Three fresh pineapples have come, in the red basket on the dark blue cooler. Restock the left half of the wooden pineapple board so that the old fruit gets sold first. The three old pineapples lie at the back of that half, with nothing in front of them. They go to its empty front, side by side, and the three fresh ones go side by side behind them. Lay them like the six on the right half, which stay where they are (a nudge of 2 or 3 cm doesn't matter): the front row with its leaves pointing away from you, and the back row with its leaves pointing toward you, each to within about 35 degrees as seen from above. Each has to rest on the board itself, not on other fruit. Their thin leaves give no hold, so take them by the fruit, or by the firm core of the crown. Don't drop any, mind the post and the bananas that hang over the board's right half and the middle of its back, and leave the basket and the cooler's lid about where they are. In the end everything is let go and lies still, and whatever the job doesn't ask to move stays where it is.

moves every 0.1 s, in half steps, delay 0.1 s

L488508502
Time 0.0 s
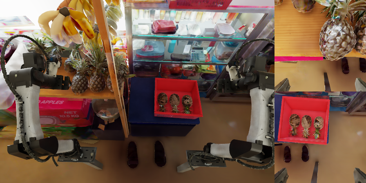C557 R609656357502587548600498499093 L403652363501586552600502495093

L477514505
L454528511
L440536521
L444534526506508501500
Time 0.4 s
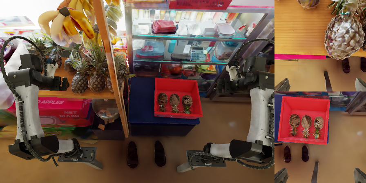C557 R609656357502587548600498499093 L396656362499587550600502498093

L446536536506512501500
L447536545508514501500
L444536550508512501500
L448538563508512503500
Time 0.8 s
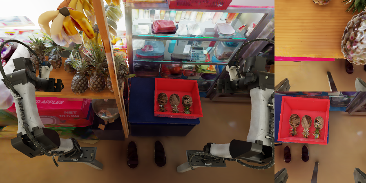C557 R609656357502587548600498499093 L387663365500587549600501497093

L457534574505512505500
L462530577505510505500
L473520585507508505500
L484504595509508505500
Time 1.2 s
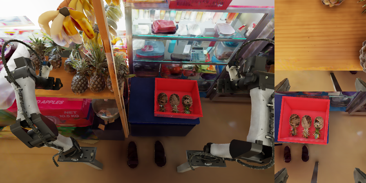C557 R609656357502587548600498499093 L380673376502589546600501494093

L490494596511508508500
L504484598514510504500
L512480593516510500500
L519472590516508498500
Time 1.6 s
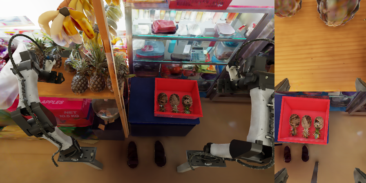C557 R609656357502587548600498499093 L380673390503587549599504488093

L517476563515506496500
L518474555515506492500
L519476547516506490500
L521472552518508490500
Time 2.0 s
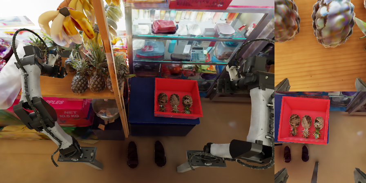C557 R609656357502587548600498499093 L382671397505585553599504485093

L521476548516508490500
L522478542514508490500
L519480537513506492500
L514484528511504494500
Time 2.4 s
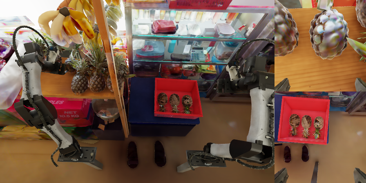C557 R609656357502587548600498499093 L384669403509582557598501482093

L512484528511504494500
L512484530511504492500
L513482532511504492500
L513482534511504492500
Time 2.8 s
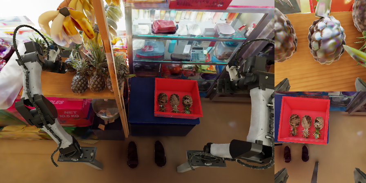C557 R609656357502587548600498499093 L384668405512580558598500481093

L512484528511504494500
L511486524509504495500
L510488518509504495500
L508490515507502497500
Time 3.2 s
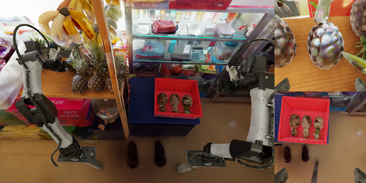C557 R609656357502587548600498499093 L385667406513579560598499480093

L508490515507502497500
L508490513507502497500
L506492513507502497500
L503494509
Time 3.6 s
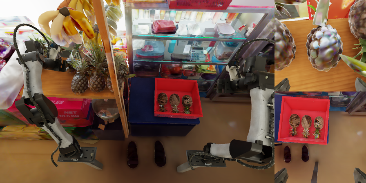C557 R609656357502587548600498499093 L386667407514578561598499479093

L501496506
hold
hold
hold
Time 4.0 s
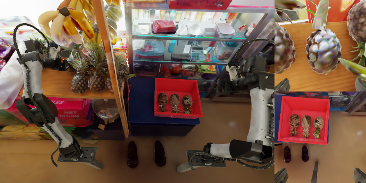C557 R609656357502587548600498499093 L386666408515577562598498479093

hold
L503508509
L506516517
L512536538
L513550548
L510550544
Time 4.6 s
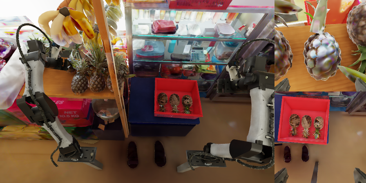C557 R609656357502587548600498499093 L388668412516576563597498478093

L503550537
L498544528497496504500
L496542524497496504500
L497542520495496503500
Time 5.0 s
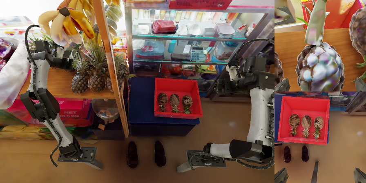C557 R609656357502587548600498499093 L390674419517576563597497477093

L496538516495496503500
L494534511495496503500
L495532509495496503500
L495530507495496503500
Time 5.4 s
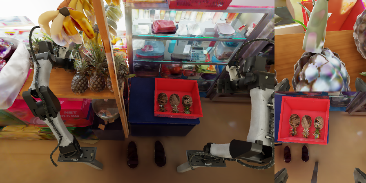C557 R609656357502587548600498499093 L391677422517576563597497477093

L497532508495496503500
L497532506496496501500
L496528501496496501500
L494526497493496503500
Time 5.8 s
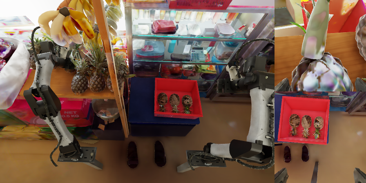C557 R609656357502587548600498499093 L391679424517575564597498477093

L492522497493496503500
L493522495493498503500
L493520495495498503500
L495516495
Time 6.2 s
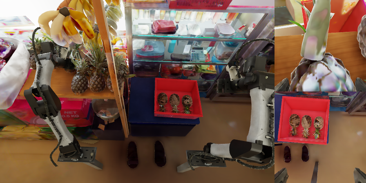C557 R609656357502587548600498499093 L391680424516576563597497478093

L495516495
L497510495
L498504498
L498502498
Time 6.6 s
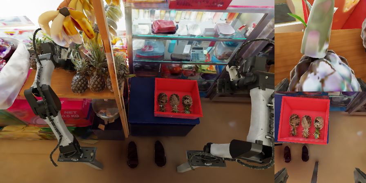C557 R609656357502587548600498499093 L390682423515577562598498479093

hold
hold
L500494500
L500494500
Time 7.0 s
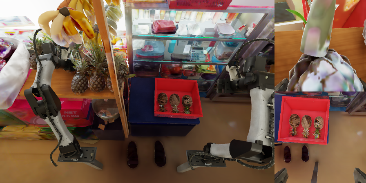C557 R609656357502587548600498499093 L390683423515577562598498479093

L500494500
L500494500500500500460
L500494500500500500460
L496494501502498500460
L496494501500498502460
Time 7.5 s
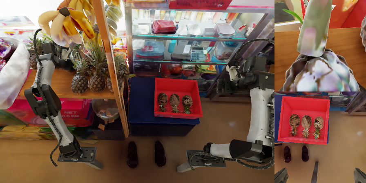C557 R609656357502587548600498499093 L391683423516577561598497478076

L496494501502498502460
L496482499
L496470497500500500490
L492452474
L489434454502504498490
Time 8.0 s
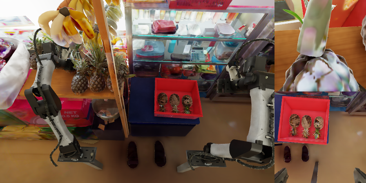C557 R609656357502587548600498499093 L391683422515579559598498479076

L482432431507508497490
L479430408507508497490
L483428400510510498490
L496430404517512496490
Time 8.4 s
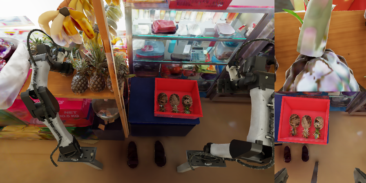C557 R609656357502587548600498499093 L385682410515583553598496480076

L507434414521516497490
L514440421525518498490
L519444428527518498490
L521448438529516498490
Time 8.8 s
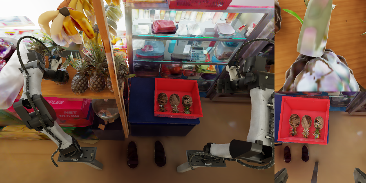C557 R609656357502587548600498499093 L383682395516585551597495478076

L525450453529516498490
L525450471531516498490
L522456487529514498490
L521462497529512496490
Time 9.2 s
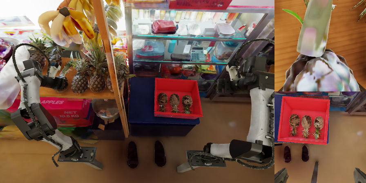C557 R609656357502587548600498499093 L384682384517584551597495475076

L518468501527510496490
L518472501525510496490
L520474499521510495490
L520476499519508495490
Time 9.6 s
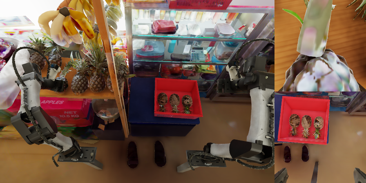C557 R609656357502587548600498499093 L385682383517582555596498474076

L520480501515508494490
L518486501513508494490
L518488501513508494490
L518488501513508492490
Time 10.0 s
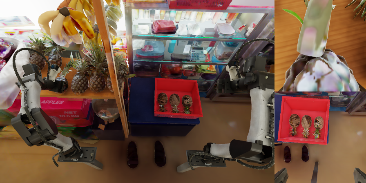C557 R609656357502587548600498499093 L385683383517580557596499473076

L518488501511506492490
L518488503509506491490
L518488503509506493490
L518488503509506493490
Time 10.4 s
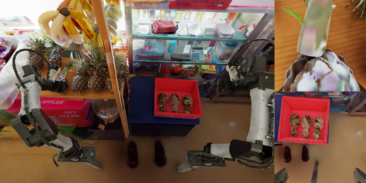C557 R609656357502587548600498499093 L385683383517580558596499473076

L518488503509506493490
L518488503509506493490
L518488503507506493490
L516488502505506495490
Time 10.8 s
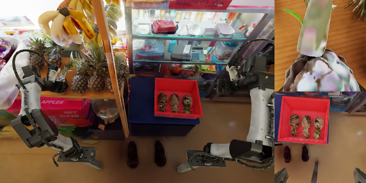C557 R609656357502587548600498499093 L385683382517579559596499473076

L514490502505504495490
L508488503
L504490503
L501490504
